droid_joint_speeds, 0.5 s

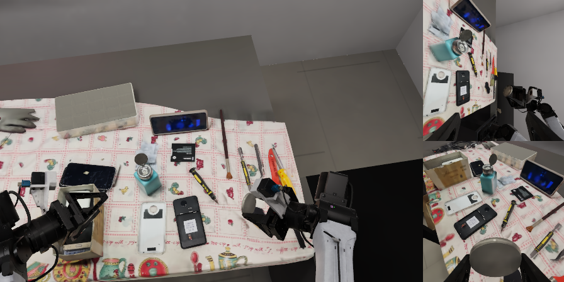R joints -27 66 38 -50 -59 -72, 237 -188 150, 49 71 -50, 81 -59 -5, 55. L joints 14 62 49 -44 61 -24, 265 145 234, 48 -78 -41, 2 -46 89, 75. Camera -9 -51 958, 47 -8 -88, -16 -99 0

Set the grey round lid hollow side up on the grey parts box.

[0.55, -0.15, -0.34, 1.26, -0.09, 1.08, 0.48, -0.15, -0.07, -0.46, 1.02, 0.21, -0.80, 0.21]
